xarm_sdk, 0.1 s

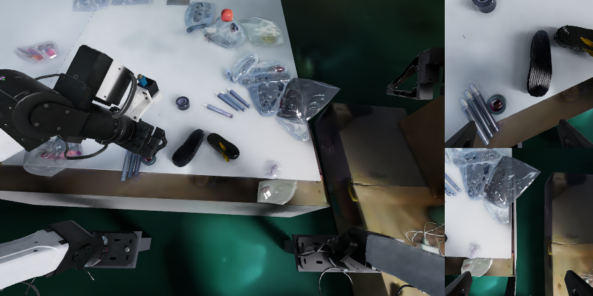R 270 -352 315, 47 1 -88, 0 -100 -1, 95. L 252 173 155, 35 -18 -92, -45 -89 1, 82. Camera 33 -5 548, 44 -1 -90, 2 -100 2
right.set_servo_cartesian([269.8, -352.2, 315.4, -179.4, -28.1, -0.2])
right.set_gripper_position(850)
left.set_servo_cartesian([252.5, 172.6, 154.9, 179.6, -23.4, -26.5])
left.set_gripper_position(733)

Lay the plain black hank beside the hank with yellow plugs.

left.set_servo_cartesian([257.4, 147.9, 126.5, 179.8, -24.5, -29.7])
left.set_gripper_position(725)
